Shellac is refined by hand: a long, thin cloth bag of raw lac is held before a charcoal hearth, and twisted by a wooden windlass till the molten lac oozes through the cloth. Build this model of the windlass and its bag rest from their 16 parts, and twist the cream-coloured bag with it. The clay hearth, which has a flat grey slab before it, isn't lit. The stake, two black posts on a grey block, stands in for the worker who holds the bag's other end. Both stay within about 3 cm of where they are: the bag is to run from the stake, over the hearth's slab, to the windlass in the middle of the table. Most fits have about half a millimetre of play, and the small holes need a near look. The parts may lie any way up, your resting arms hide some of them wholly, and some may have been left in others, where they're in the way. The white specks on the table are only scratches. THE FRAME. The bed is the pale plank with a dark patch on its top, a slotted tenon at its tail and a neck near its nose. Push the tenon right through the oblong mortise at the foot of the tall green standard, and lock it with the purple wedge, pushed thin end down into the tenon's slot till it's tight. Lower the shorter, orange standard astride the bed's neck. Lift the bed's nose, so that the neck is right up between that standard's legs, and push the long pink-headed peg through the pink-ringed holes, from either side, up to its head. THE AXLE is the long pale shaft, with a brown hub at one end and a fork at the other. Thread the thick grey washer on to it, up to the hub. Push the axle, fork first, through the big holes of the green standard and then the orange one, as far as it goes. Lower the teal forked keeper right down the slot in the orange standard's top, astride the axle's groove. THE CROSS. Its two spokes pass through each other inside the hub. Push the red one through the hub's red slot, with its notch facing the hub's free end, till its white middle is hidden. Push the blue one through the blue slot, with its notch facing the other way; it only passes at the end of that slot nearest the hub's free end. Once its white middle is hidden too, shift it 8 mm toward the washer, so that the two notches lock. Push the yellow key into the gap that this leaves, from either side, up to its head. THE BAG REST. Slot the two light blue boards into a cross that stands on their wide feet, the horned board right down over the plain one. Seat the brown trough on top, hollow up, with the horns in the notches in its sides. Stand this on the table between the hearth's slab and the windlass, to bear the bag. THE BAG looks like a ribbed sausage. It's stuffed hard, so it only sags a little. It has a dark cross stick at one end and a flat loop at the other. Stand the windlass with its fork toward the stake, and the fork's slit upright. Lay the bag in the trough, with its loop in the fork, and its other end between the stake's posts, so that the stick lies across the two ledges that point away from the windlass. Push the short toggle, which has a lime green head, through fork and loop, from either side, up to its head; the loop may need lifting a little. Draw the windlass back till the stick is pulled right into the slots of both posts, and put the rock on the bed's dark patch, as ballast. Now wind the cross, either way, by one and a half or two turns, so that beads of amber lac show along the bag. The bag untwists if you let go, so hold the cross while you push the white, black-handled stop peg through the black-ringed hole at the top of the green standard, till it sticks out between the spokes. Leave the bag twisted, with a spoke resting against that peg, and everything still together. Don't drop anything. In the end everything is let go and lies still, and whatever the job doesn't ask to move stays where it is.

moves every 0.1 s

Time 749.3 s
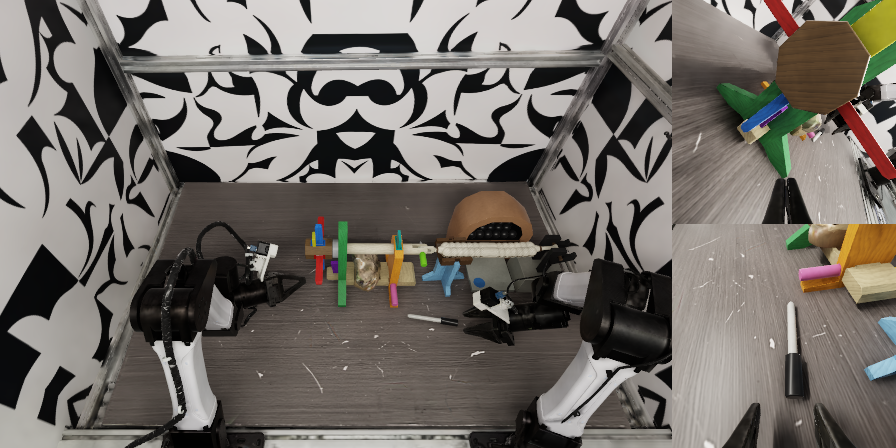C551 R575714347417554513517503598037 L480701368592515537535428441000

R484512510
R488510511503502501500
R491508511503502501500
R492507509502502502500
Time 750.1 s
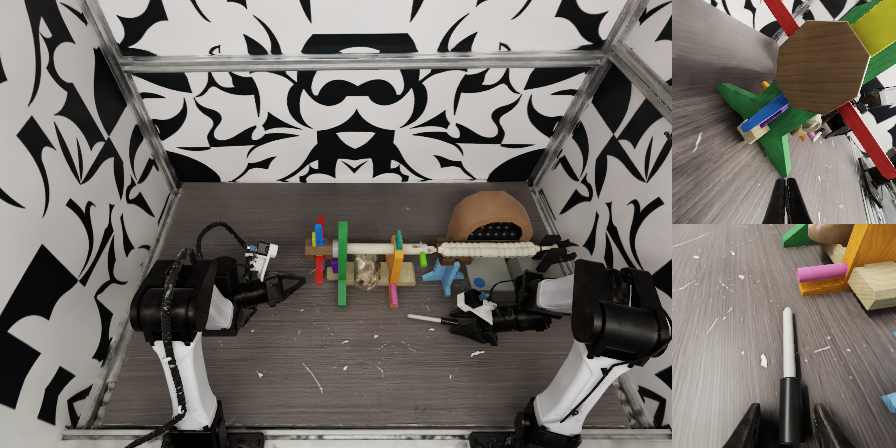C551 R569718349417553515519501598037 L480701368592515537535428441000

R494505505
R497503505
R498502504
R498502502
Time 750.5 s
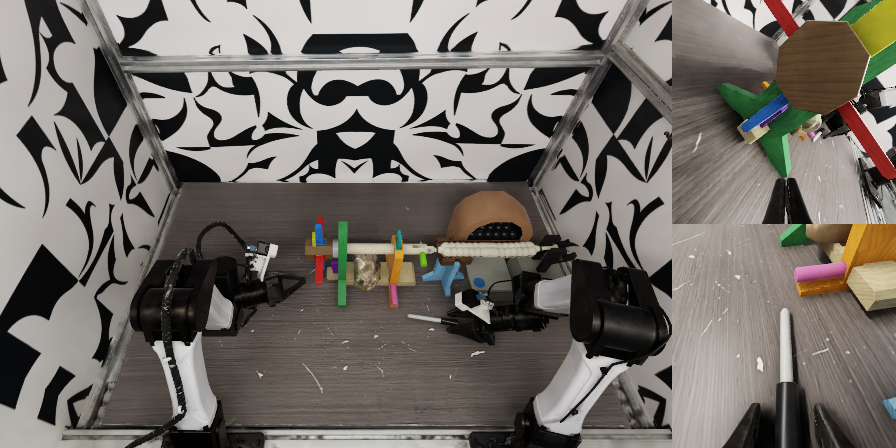C551 R568719350417553516519501598037 L480701368592515537535428441000

R497502502
R497502501
R498502501
hold
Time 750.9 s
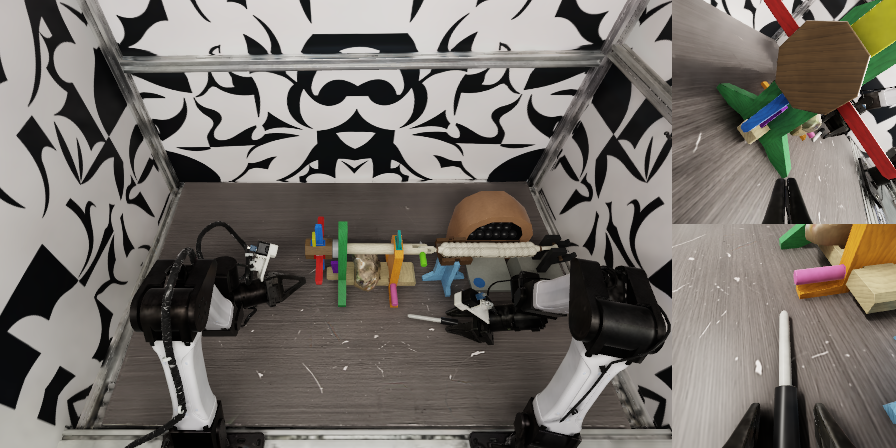C551 R567719351416552516519501598037 L480701368592515537535428441000

hold
R500501500500499499469
R500501500500499499469
R501501500500500498485
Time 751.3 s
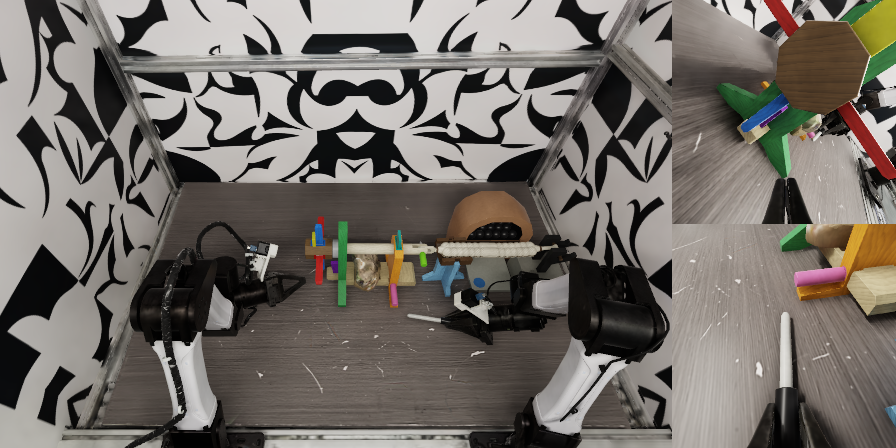C551 R567719350416551516519501598015 L480701368592515537535428441000

R502501500500500498492
R502501500500500498492
R502501500500500498492
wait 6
R501494500
R501486500
R498468501500499500490
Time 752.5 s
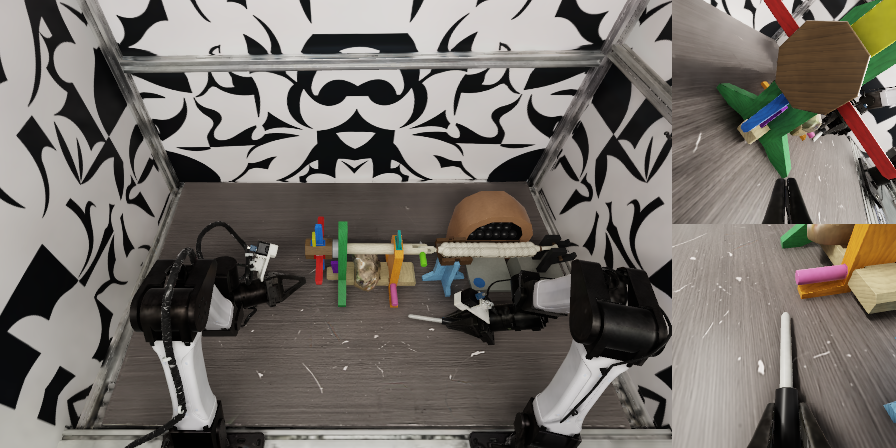C551 R568718350417554515519502598015 L480701368592515537535428441000

R494453503
R485437505501495504490
R477431505500493506490
R471431502498492507490
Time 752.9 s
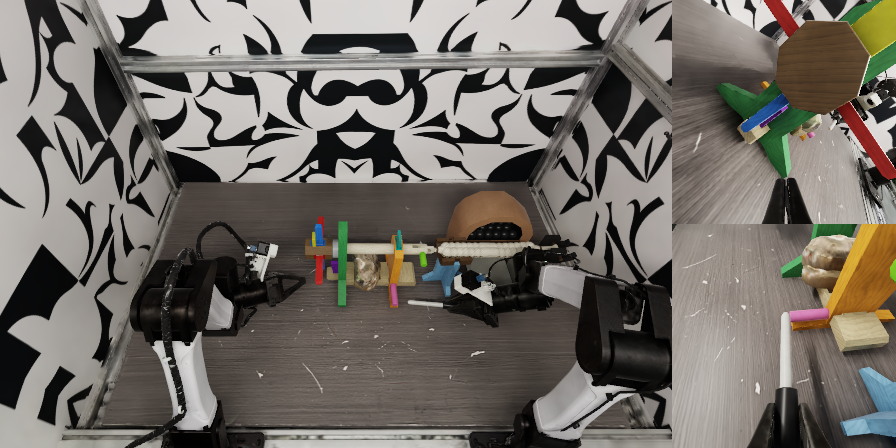C551 R564701354418556513513496599015 L480701368592515537535428441000

R469432499496492508490
R468432501495492508490
R467431506495493509490
R468443514495495509490
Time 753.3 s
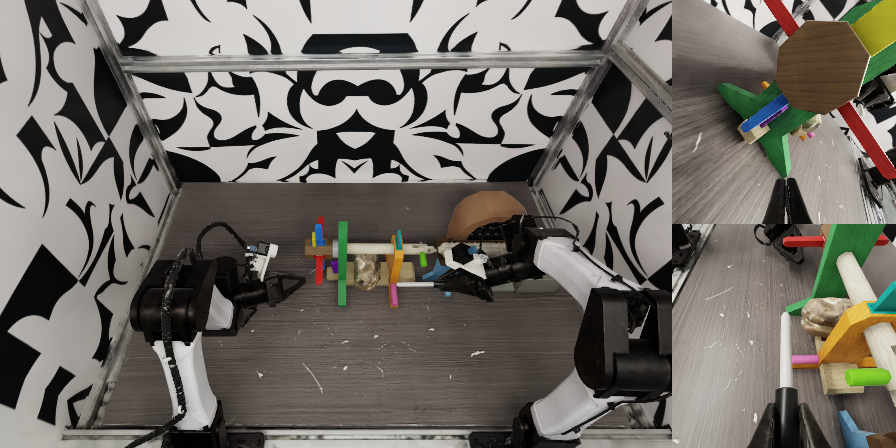C551 R555682357417556505503495600015 L480701368592515537535428441000

R469456519494496509490
R471468522493497509490
R472479529493499509490
R473484533495500508490
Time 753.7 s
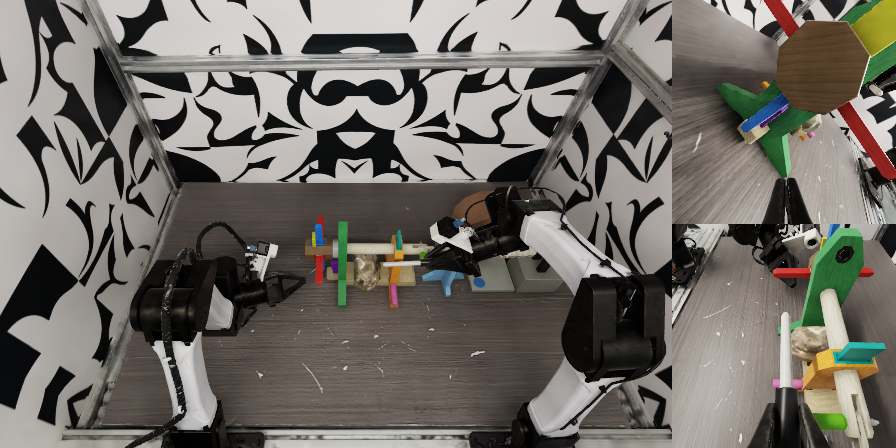C551 R548674365417556500499498600015 L480701368592515537535428441000

R473486536497500508490
R473488537498500508490
R475489533499500508490
R477490528499500508490
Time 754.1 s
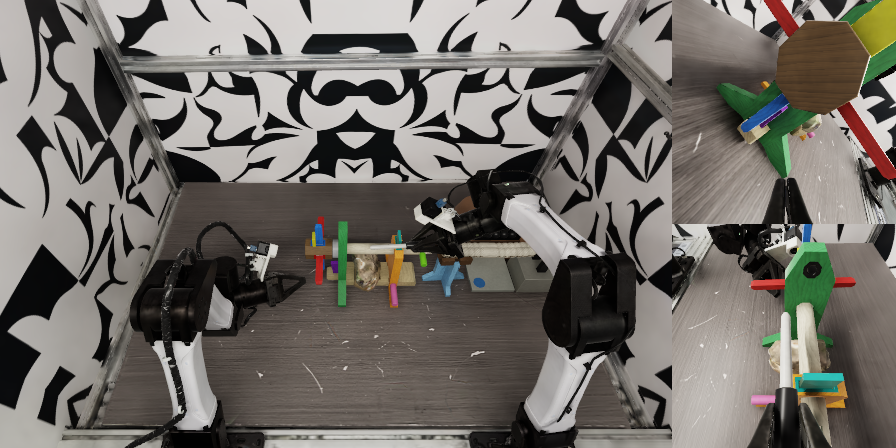C551 R541674375417555499499500600015 L480701368592515537535428441000

R480491524500500508490
R483491520500500507490
R484491515501500507490
R482492514502500507490
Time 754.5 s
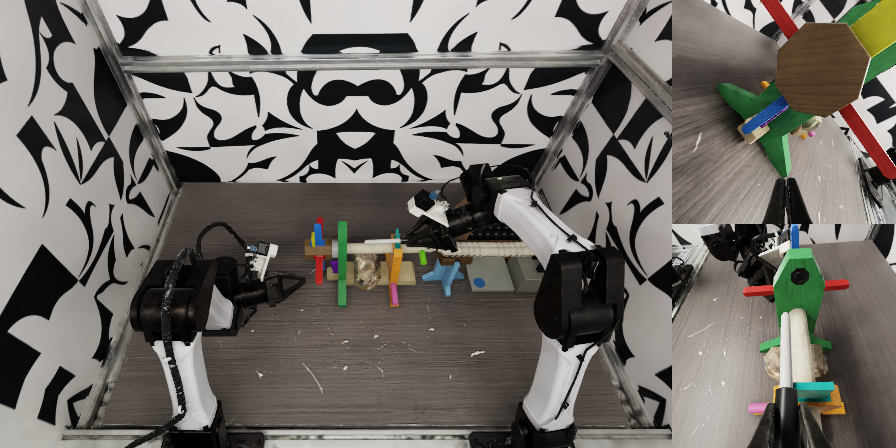C551 R539673378416555498501506600015 L480701368592515537535428441000

R480493513504499507490
R477493514506498507490
R475493514507497507490
R472493515509497507490
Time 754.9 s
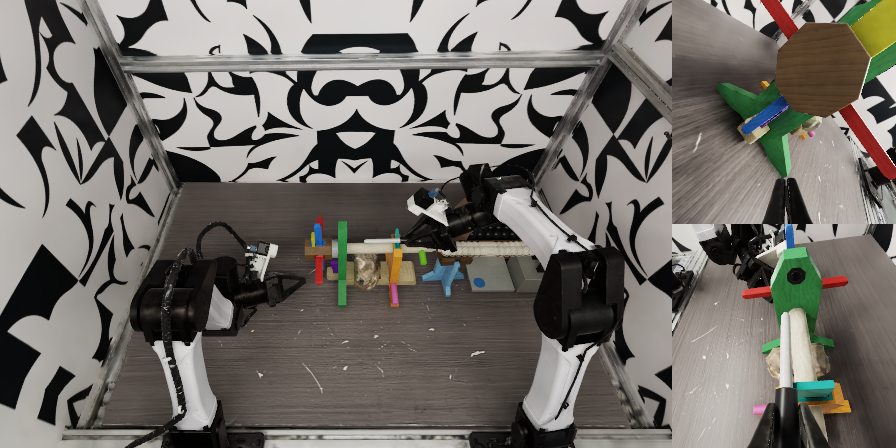C551 R539673378416555498504510599015 L480701368592515537535428441000

R471493515510496507490
R472493515511496507490
R472493515512495507490
R472493514512495507490
